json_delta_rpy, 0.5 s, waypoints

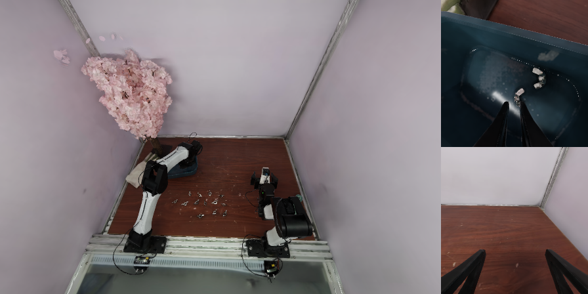R 363 -318 111, 97 -13 -22, -12 -99 7, 93. L 459 190 40, 18 40 -90, 54 -80 -25, 19. Camera -101 -86 930, 63 3 -77, 3 -100 -1

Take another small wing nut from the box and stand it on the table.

{"right": {"position": {"x": 0.0, "y": 0.2, "z": 0.0}, "rotation": {"roll": 0.0, "pitch": -0.1, "yaw": 0.0}}, "left": {"position": {"x": 5.6, "y": 1.6, "z": 1.3}, "rotation": {"roll": -0.6, "pitch": -1.7, "yaw": -0.7}}}
